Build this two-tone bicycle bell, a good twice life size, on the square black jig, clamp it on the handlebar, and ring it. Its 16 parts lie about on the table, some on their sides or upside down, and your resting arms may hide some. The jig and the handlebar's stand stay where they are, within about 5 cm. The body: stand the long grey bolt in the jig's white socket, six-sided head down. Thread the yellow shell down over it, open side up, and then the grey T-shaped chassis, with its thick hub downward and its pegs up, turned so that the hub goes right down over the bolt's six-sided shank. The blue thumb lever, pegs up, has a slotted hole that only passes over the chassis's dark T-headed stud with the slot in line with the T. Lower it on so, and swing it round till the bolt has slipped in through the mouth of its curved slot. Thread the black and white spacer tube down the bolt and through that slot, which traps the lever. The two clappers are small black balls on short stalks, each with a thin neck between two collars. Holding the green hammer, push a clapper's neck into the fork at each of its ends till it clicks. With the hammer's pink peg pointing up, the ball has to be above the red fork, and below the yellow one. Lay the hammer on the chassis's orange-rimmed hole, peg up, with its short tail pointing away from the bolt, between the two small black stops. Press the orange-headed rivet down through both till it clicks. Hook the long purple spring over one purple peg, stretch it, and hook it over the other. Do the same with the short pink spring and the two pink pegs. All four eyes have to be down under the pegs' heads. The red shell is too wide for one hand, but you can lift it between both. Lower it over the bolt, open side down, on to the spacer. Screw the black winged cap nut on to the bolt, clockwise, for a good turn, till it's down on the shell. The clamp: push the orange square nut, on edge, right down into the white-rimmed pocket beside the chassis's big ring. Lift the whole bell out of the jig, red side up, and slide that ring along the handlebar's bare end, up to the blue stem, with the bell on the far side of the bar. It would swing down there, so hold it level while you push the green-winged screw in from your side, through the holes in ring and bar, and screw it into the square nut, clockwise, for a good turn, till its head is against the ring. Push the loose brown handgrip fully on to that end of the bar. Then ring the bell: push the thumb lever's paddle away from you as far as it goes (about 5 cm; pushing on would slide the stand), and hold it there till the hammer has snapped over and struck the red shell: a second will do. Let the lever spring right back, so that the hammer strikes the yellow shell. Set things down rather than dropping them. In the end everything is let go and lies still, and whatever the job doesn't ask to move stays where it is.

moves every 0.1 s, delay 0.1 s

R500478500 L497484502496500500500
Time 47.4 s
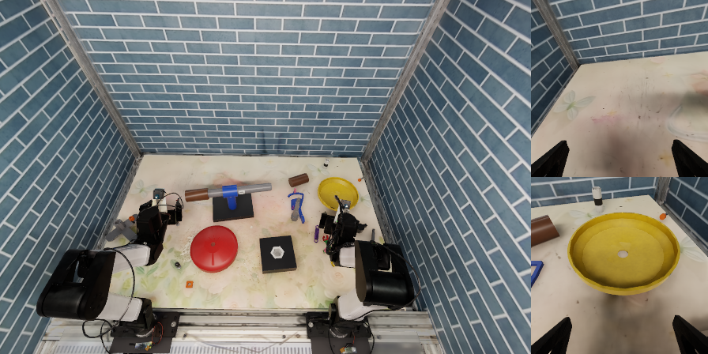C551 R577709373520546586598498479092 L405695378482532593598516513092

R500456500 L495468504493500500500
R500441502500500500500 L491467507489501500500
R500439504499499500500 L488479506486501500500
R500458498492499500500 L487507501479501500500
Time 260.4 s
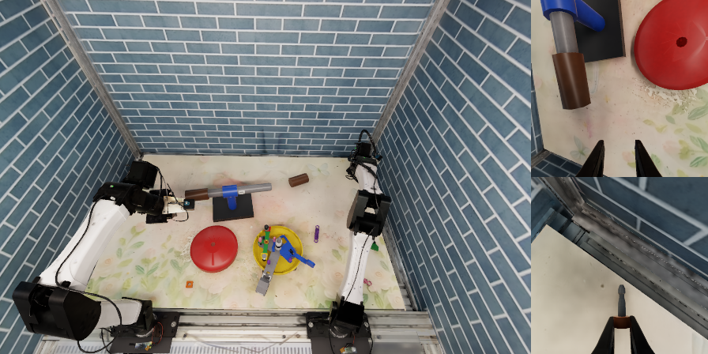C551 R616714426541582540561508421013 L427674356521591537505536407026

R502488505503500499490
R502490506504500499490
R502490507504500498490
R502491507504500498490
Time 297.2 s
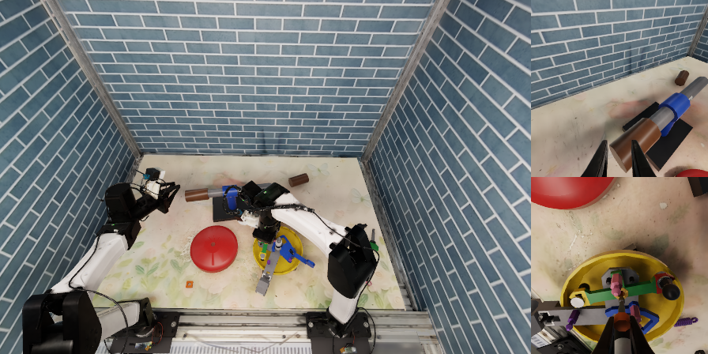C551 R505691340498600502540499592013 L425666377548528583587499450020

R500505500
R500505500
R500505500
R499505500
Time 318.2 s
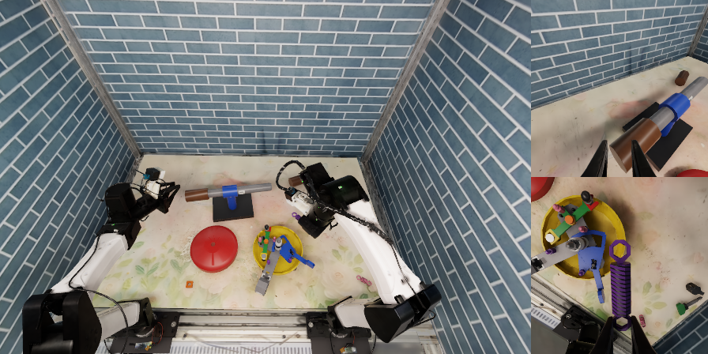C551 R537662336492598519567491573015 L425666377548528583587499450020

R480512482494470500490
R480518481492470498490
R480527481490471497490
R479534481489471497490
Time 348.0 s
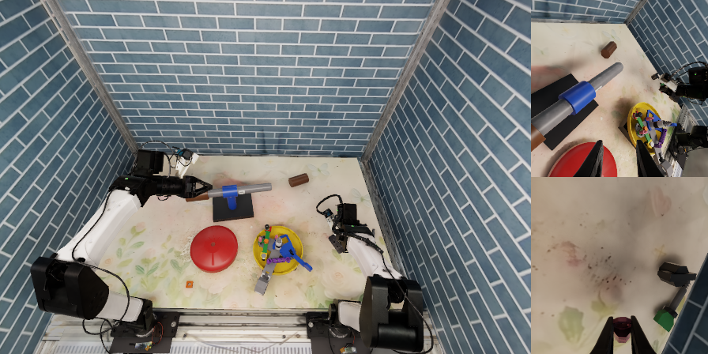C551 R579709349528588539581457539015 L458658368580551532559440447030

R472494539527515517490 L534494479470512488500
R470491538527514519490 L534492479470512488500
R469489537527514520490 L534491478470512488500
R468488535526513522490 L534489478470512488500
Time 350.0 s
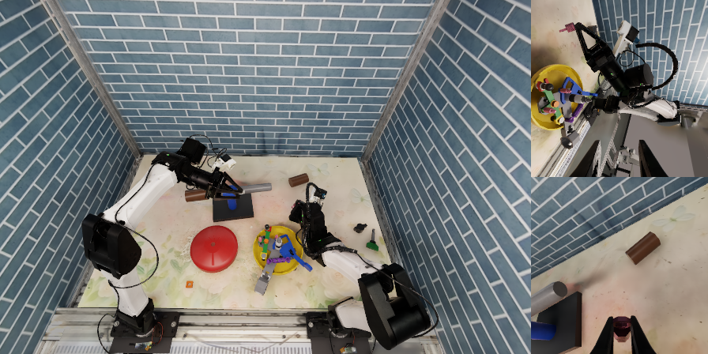C551 R535688375489538592587548491015 L484652356593530477529405489033

R467471498513497534490 L501501502
R467469496512496534490
R468467494512496534490 L500498501
R469468491511495534490 L500498501
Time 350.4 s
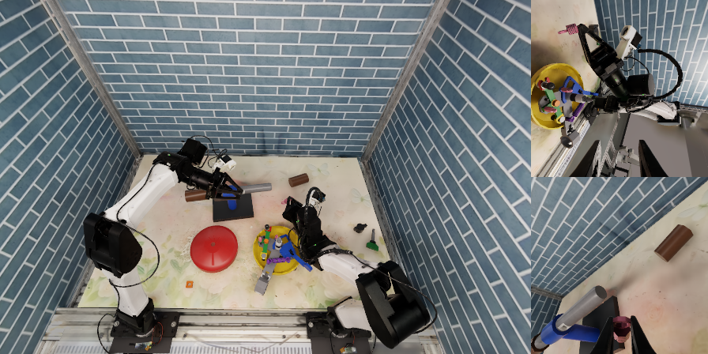C551 R526682374479525595571570497015 L484653357592531477529405490033

R470469489509494534490 L500497501
R472469488508493534490 L500498501
R473468486508492535490 L500498501
R474469484508491534490
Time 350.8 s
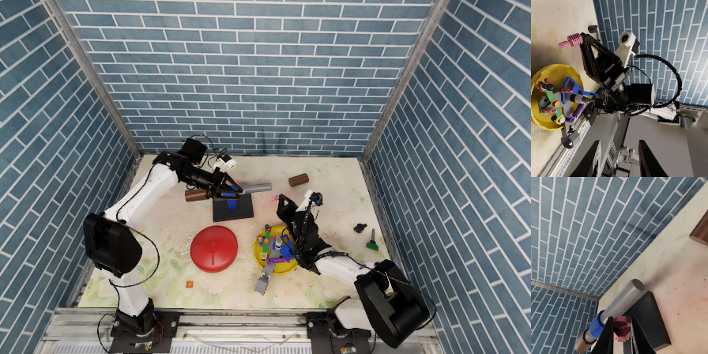C551 R518675372471512595549587504014 L484652357592531477529405489033

R475470482507490534490
R476469481506490534490
R478468479506489534490
R480469478505489532490
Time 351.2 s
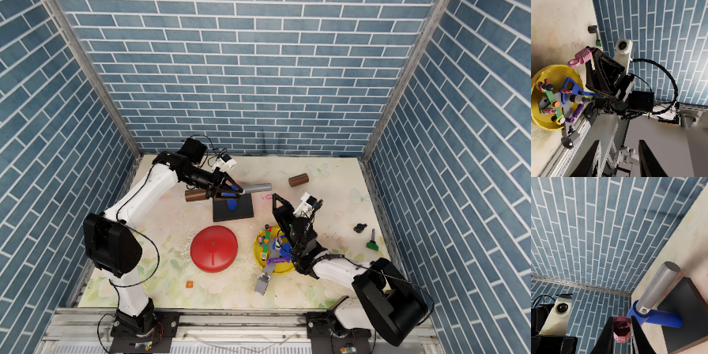C551 R511669368463499593522597509014 L484652357592531477529405489033

R483472480504489530490
R487476482504490525490
R490479484504491522490
R491483485504492518490
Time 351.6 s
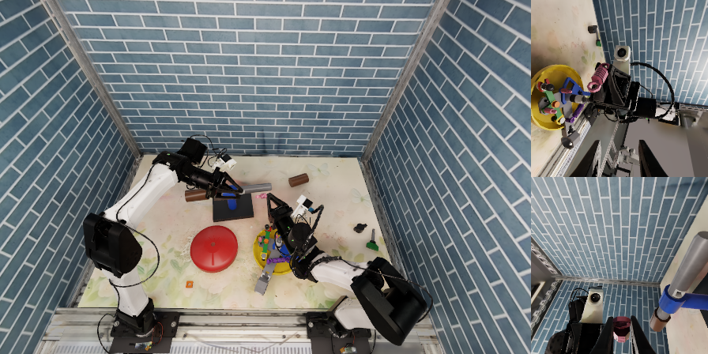C551 R507663364458488590498599512014 L484652357592531477529405489033

R491485486504493516490
R491486486503493514490
R493486487503494513490
R494487487503494513490
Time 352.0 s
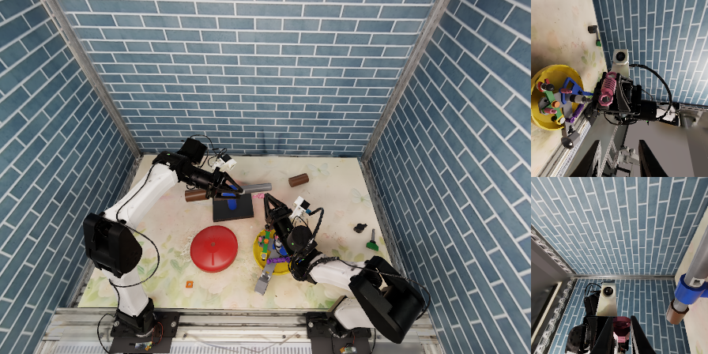C551 R504660362455483588486598512015 L484652357592531477529405489033

R496488489504495511490
R497491491504496509490
R498495492503497507490
R498497492503497505490
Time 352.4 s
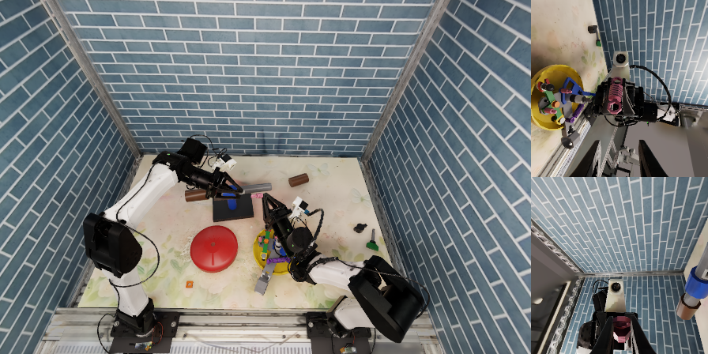C551 R503658361454479587479597512015 L484652357592531477529405489033

R499497492503497505490
R499497493503498505490
R499497493503498504490
R499497493503498504490
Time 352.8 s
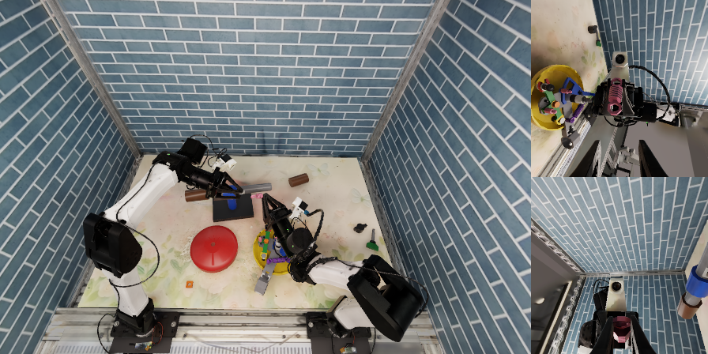C551 R503658360454479586478597512015 L484652357592530477529405489033

R499495494503498504490
R500493496503499504490
R500493498502499503490
R501496499
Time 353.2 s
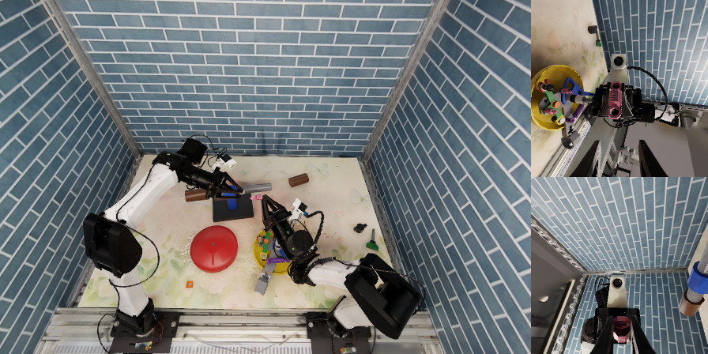C551 R503658359454476585476596513015 L484652357592531477529405489033

R500498499
R500500500
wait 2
L508502500500503499500
L514504500500505499500
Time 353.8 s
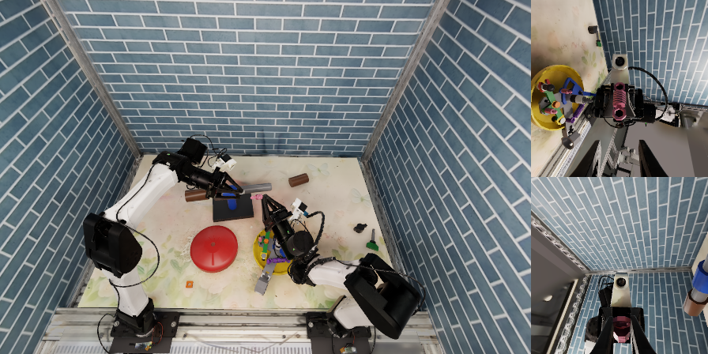C551 R503657359454475585474596514015 L484652357592531477529405489033

L516505501500505499500
L516507498499505500500
L513506497498504500500
L511503498499503499500
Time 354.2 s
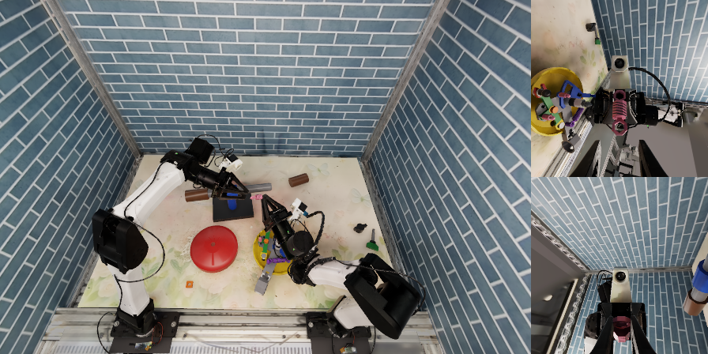C551 R503657359453475585474596514015 L488654357591531474528405486033

L509503498
L509504498
L510505498
L510506497497500500500
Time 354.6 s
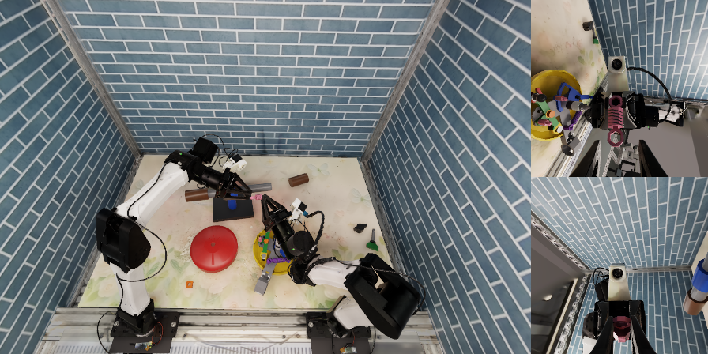C551 R502657359453475585475596514015 L491654357591530472526405484033

L508506497496500501500
L504504497497500501500
L502503498
L501503498
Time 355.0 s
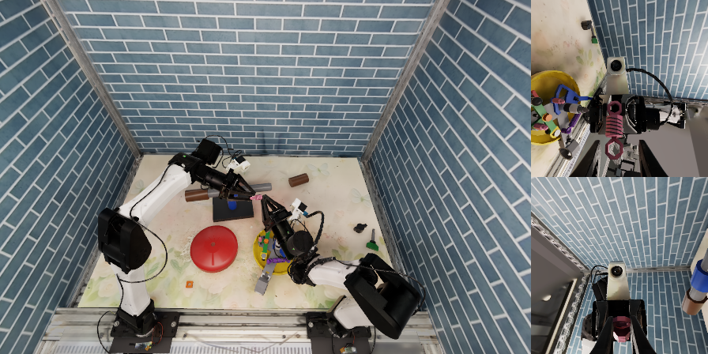C551 R502658359453476585475596513015 L493655357591530471526405485033

L501503498
L501503498
L500503498
L500503498
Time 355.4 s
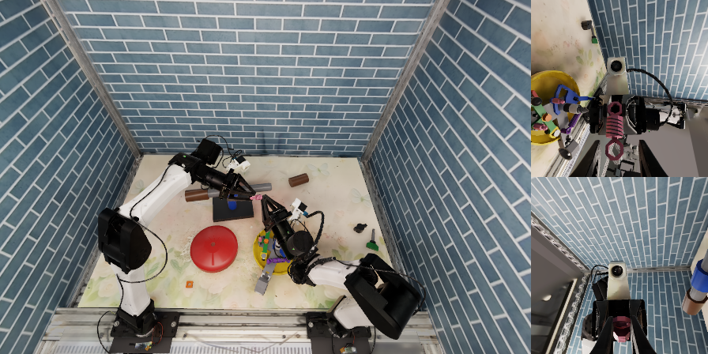C551 R502657359453476585475596514015 L493655356591530471527405485033

L500502498
hold
hold
hold
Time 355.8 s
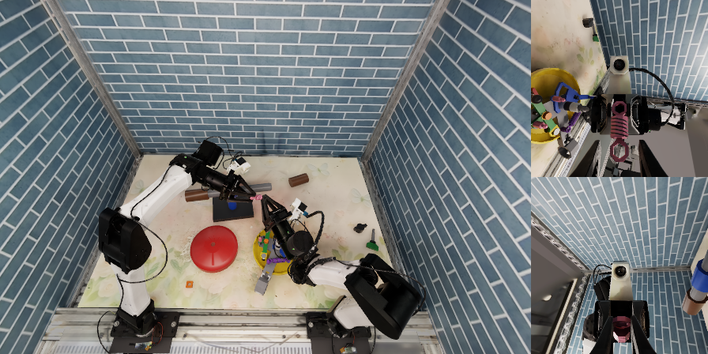C551 R503657359453476585475596514015 L493656356591530471527405487033

hold
hold
L499499500500500500466
L499499500500500500466
L500498500500500500486
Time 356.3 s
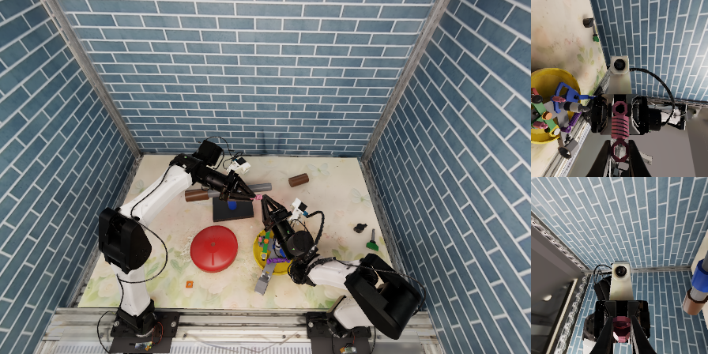C551 R503657359453475585475596514015 L493656356591530471528405487015

L500498500500500500486
L500498500500500500486
L500499500
L500499500
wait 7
R500500500500500500517
R500500500500500500517
R500500500500500500514
hold
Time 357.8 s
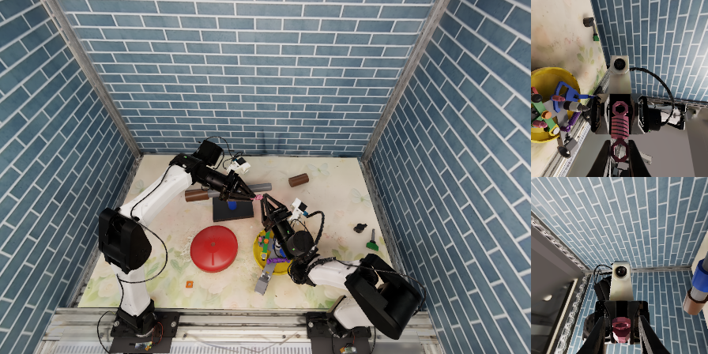C551 R503657359453475585474596514030 L493656356591530471528405488014

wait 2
R504502493
R507504487
R510506484
R506504488
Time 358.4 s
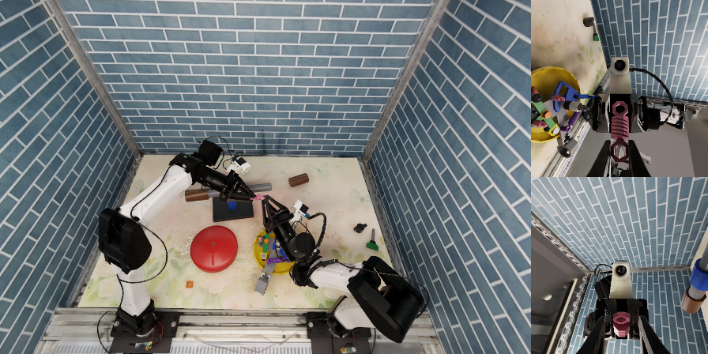C551 R504658357453476585474596513030 L493656356591530471528405488014

R505503491
R505502492
R506502490
R506501490
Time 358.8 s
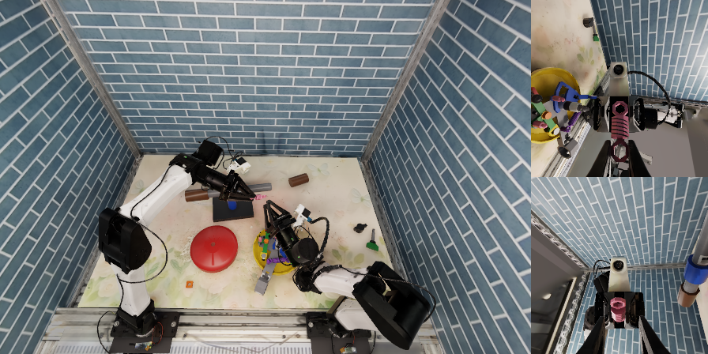C551 R505659354452476584475596513030 L493655356591530471528405487014

R506501491
R506502492
R506501493
R504500495
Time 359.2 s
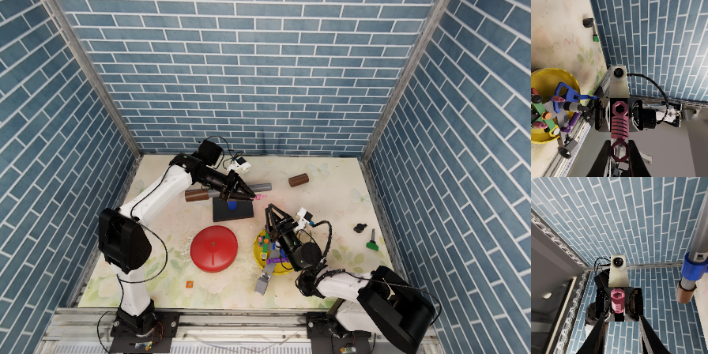C551 R507660351452477584475596512030 L493655356591530471528405487014

R503498497
R502497498
R502498498
R502499498
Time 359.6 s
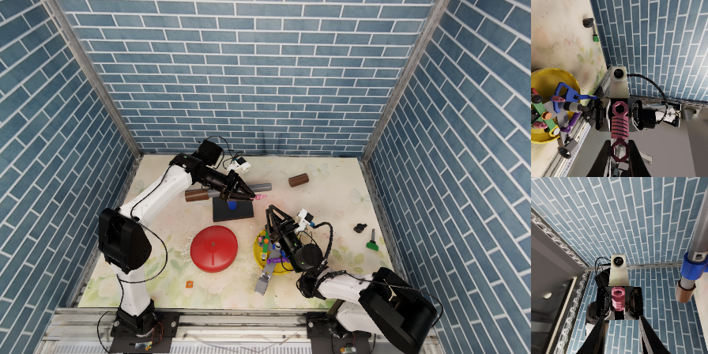C551 R507660350452476584475596513030 L493655356591530471528405487014

R501499498
R501499499
hold
hold
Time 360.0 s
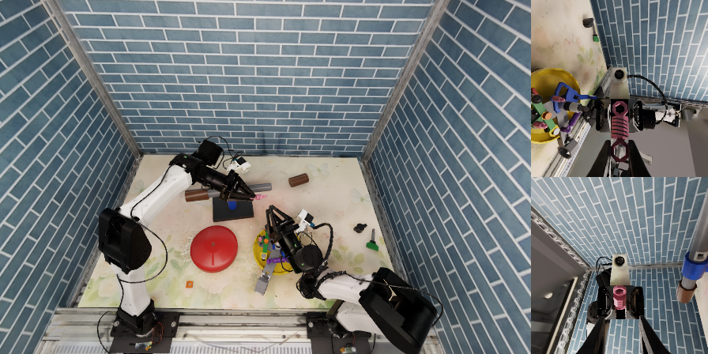C551 R507660350453475585474596514030 L493655356591530471528405487014

hold
hold
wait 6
R511503508497504493500 L501506497507504500490
R523505516495508486500 L503512494514508501490
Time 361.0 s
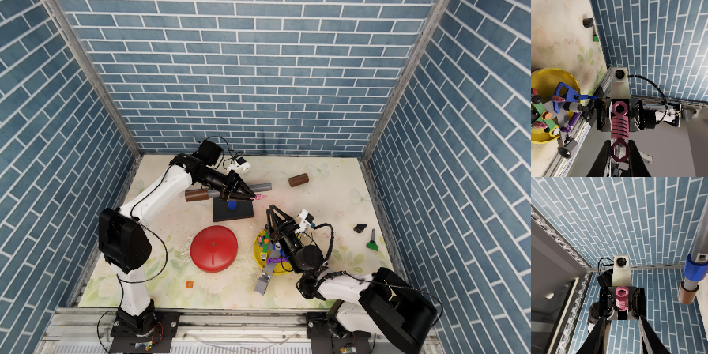C551 R508660350453476585475596514030 L493655356591530471527405486014

R533505522493511480500 L505519492520511502490
R534508525491512477500 L506527491522512503490
R528513526488511475500 L506533491523513505490
R526518526486510473500 L505534492524513505490
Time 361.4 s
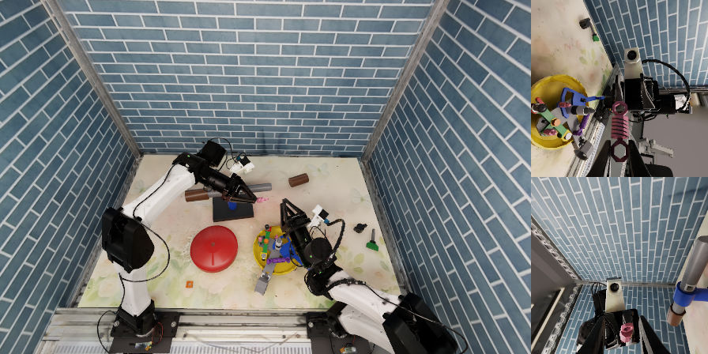C551 R519658355463484592490599513030 L495657354588535468524409466014

R528519526485510473500 L504534492524513505490
R531516524486510474500 L504533492525513505490
R532513523487510475500 L503533492525514505490
R533511522488510475500 L503536492524514505490
